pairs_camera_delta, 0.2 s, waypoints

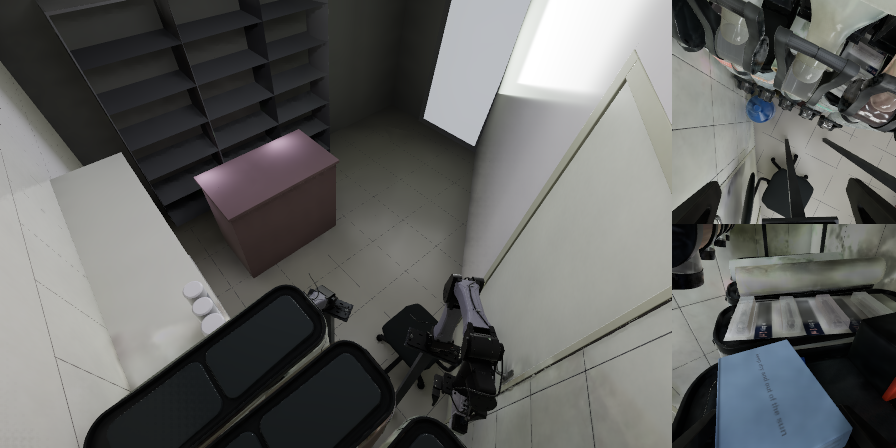R -100 670 1240, 50 80 -33, -86 41 -31, 84. L 320 516 886, -19 88 44, -92 -32 24, 92. Camera 1526, 0 -64 -77

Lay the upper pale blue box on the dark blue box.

R: position x=+3 y=+5 z=+3 rotation rx=+0.0 ry=+0.5 rz=-0.3 grip=-5 | L: position x=+0 y=+0 z=+0
